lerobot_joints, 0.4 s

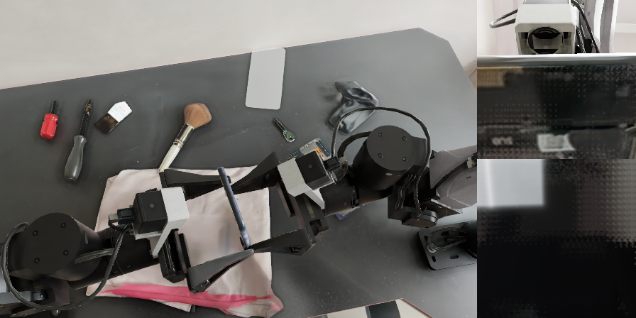R joints 71 87 25 63 -27 0, 53 3 196, -14 99 1, 99 14 -1, 76. L joints -84 73 21 55 -2 -1, 49 21 224, 13 -99 4, -99 -13 1, 91. Camera -80 32 667, 42 -7 -91, -16 -99 0
{"right_j1.pos": 70.9, "right_j2.pos": 87.3, "right_j3.pos": 25.3, "right_j4.pos": 63.0, "right_j5.pos": -27.4, "right_j6.pos": 0.0, "right_grip.pos": 83, "left_j1.pos": -84.1, "left_j2.pos": 72.6, "left_j3.pos": 21.0, "left_j4.pos": 54.6, "left_j5.pos": -1.5, "left_j6.pos": -1.0, "left_grip.pos": 99}

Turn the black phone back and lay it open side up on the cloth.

{"right_j1.pos": 70.9, "right_j2.pos": 87.3, "right_j3.pos": 25.3, "right_j4.pos": 63.0, "right_j5.pos": -27.7, "right_j6.pos": 0.0, "right_grip.pos": 67, "left_j1.pos": -84.0, "left_j2.pos": 72.6, "left_j3.pos": 21.0, "left_j4.pos": 55.2, "left_j5.pos": -1.7, "left_j6.pos": -1.1, "left_grip.pos": 67}
